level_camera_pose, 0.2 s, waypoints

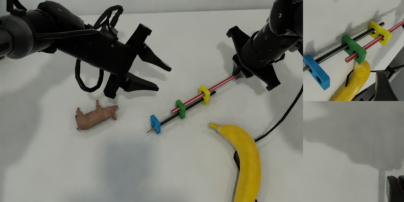R 173 548 417, -16 96 22, 52 27 -81, 6. L -5 479 361, 79 61 1, 52 -67 53, 39. Camera 587, -3 84 54, 100 4 0
R543637354484596522552527419006 L499620340579561501552433553039

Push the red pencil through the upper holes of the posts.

R539637351483596522552527419000 L499620340579561501552433554040
